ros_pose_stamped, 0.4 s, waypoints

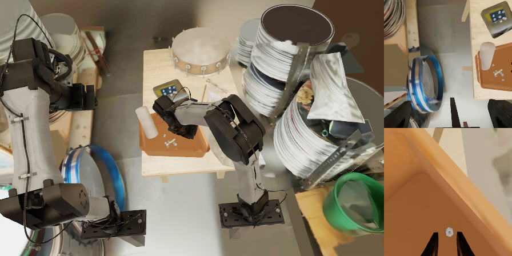R 336 -37 30, 39 -20 -90, -46 -89 0, 23. L 277 274 306, 47 -1 -88, 0 -100 2, 92. Camera -174 -29 833, 54 -3 -84, -7 -100 -1
right_pose: {position: {x: 0.3365, y: -0.0365, z: 0.0296}, orientation: {x: 0.948, y: -0.230, z: 0.216, w: 0.051}}
right_gripper: {position: 0.0230}
left_pose: {position: {x: 0.2770, y: 0.2745, z: 0.3060}, orientation: {x: 0.971, y: 0.004, z: 0.240, w: 0.007}}
left_gripper: {position: 0.0922}

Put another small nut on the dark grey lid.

right_pose: {position: {x: 0.3341, y: -0.0380, z: 0.0168}, orientation: {x: 0.949, y: -0.228, z: 0.211, w: 0.057}}
right_gripper: {position: 0.0236}
left_pose: {position: {x: 0.2770, y: 0.2744, z: 0.3062}, orientation: {x: 0.971, y: 0.003, z: 0.240, w: 0.007}}
